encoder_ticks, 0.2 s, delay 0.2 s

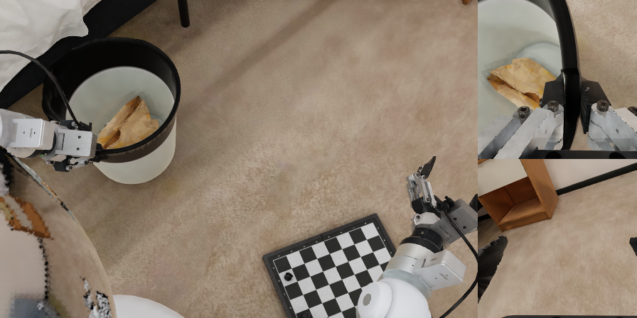R joints -49 75 -2 82 42 3 15, 669 -69 315, 96 23 -16, 16 -92 -37, 101. L joints -22 26 101 -119 -21 10 12, 260 434 252, 51 -12 -85, -72 -60 -34, 11. Camera 122 -76 1142, 32 32 -89, 71 -70 0
1491,2900,2031,2977,2529,2078,2214,101,1795,2342,3203,696,1811,2162,2182,11

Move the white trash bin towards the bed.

1491,2900,2031,2977,2529,2078,2214,101,1789,2311,3267,746,1813,2119,2139,0
